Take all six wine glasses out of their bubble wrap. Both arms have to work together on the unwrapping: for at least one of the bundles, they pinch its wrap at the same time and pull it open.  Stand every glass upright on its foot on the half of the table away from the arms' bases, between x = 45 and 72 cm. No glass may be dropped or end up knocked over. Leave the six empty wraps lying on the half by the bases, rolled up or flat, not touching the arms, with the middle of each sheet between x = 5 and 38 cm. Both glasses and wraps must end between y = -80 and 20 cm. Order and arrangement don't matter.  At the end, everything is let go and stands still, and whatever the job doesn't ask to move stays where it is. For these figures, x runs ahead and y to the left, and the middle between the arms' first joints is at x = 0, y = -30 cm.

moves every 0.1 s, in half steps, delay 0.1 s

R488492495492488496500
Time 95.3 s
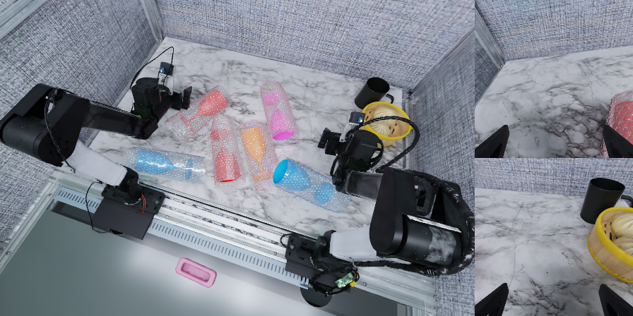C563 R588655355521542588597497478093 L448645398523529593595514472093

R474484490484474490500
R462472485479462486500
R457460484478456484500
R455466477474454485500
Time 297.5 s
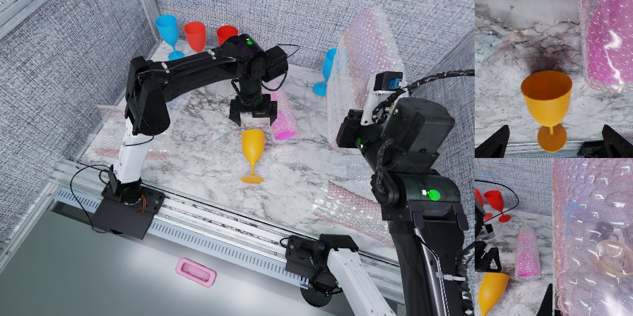C563 R566599332506543590600499494002 L515646353515598490598485492092

R497506505 L485516480490496516500
R497506505 L484516482492498515500
R497504505 L484518482492498515500
R497504505 L484518482492498515500
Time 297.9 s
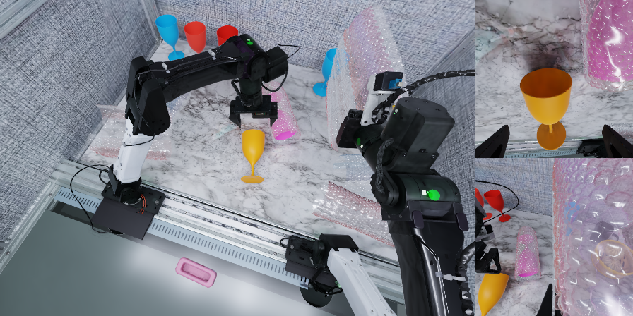C563 R565599332506543590600499494002 L515646352515598489599485493092

R497504505 L484518482492498515500
R497504505 L484518482492498515500
R497504505 L484518482492498515500
R497504505 L484518482492498515500
R497504505 L487516485494498513500
R497504505 L491510490495498510500
R497504505 L494502496
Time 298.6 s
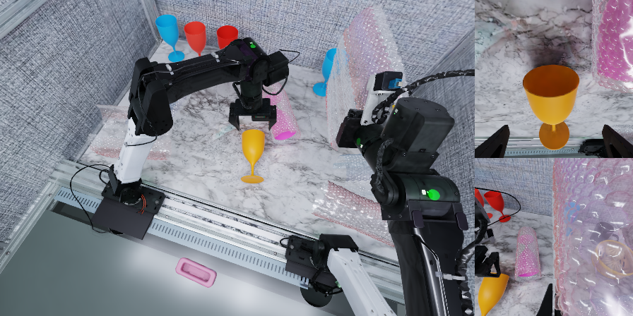C563 R565599332506543590600499494002 L514649350510599486599489493092

R499504503 L496498499
R499504503 L496498499
hold
hold
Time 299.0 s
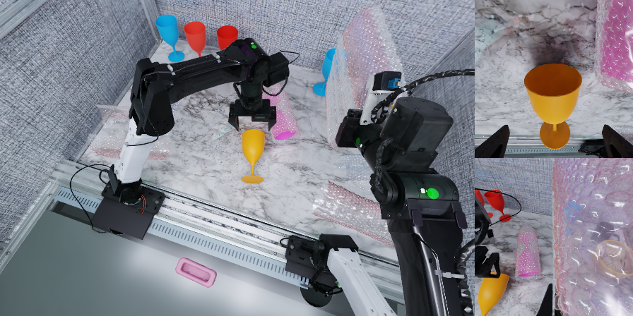C563 R565599332505543590600500494002 L514649350509599485599490494092

hold
hold
hold
hold
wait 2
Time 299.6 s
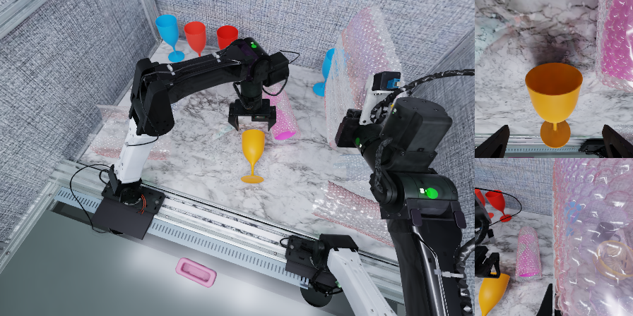C563 R565599333505543590600500495002 L513648350508599485599491494093

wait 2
L500522494
L501546485500496500500
L502566480
L509564482503496495500
L520550491506498487500
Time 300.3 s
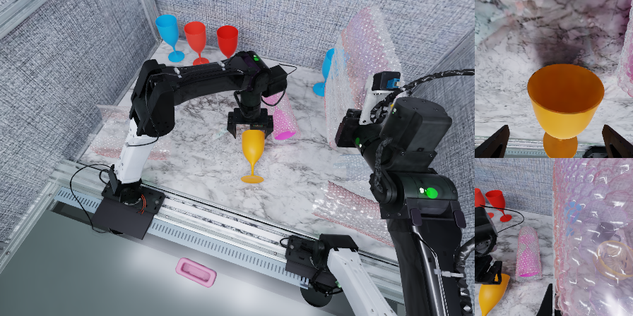C563 R565599333505543590600500495002 L511658347503598482600496495093

L525546498508498487500
L521536500508498487500
L513532500506498492500
L511520503506500492500
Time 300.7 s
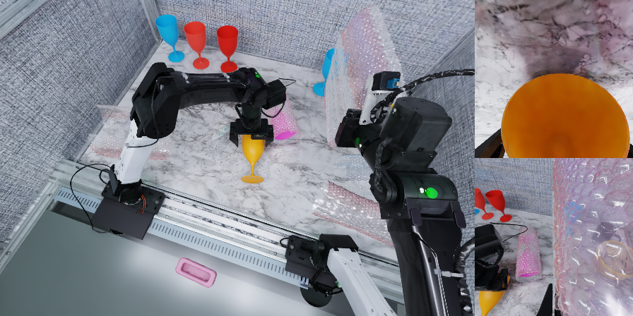C563 R565599333505543590600500495002 L513667345506598483600494496093

L512508505506500492500
L508504504504500494487
L503502501503500497487
L500500500503500497492
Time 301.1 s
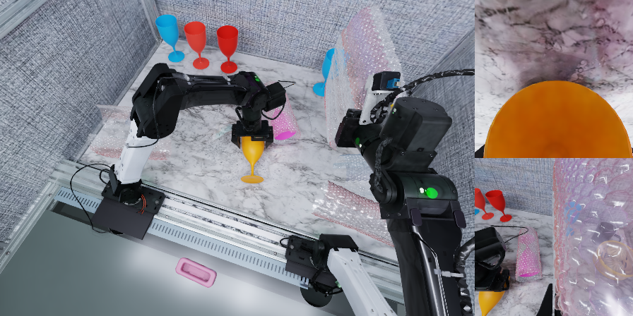C563 R565599333505543590600500495002 L515669345508598484600491497084

hold
hold
hold
L498500501504500499486
L500500500502500499486
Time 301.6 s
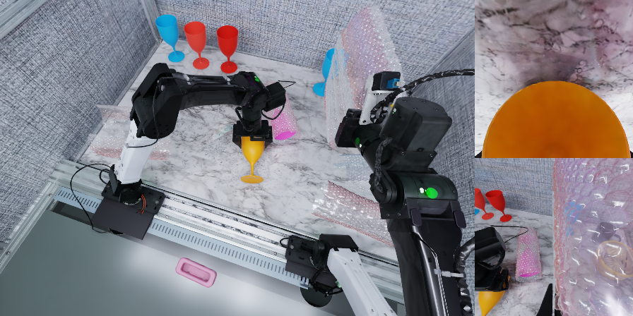C563 R565599333505543590600500495002 L515669345509598484600491497081

L500500500502500499487
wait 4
L500478500
L500456500
L500434500
L500414500
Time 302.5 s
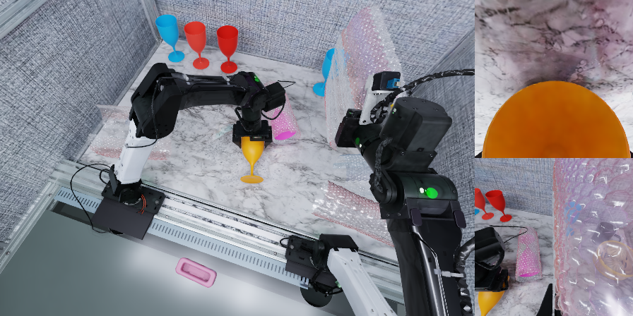C563 R565599333505543590600500495002 L515668345508598485600491497081

L496410527511504496490
L485414551520506496490
L478416570526508496490
L480428563523506495490
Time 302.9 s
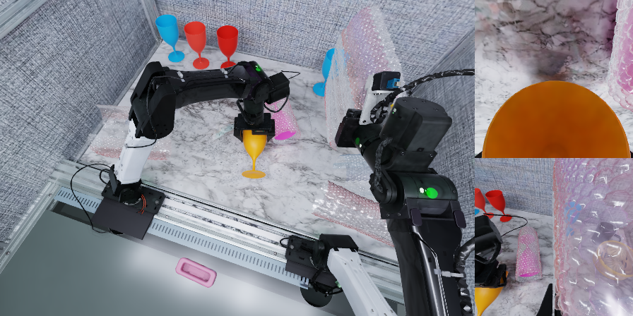C563 R565599333505543590600500495002 L516660348509599489599491495081

L481426571528508495490
L480426576532510494490
L483420585535512493490
L483418596541514491490
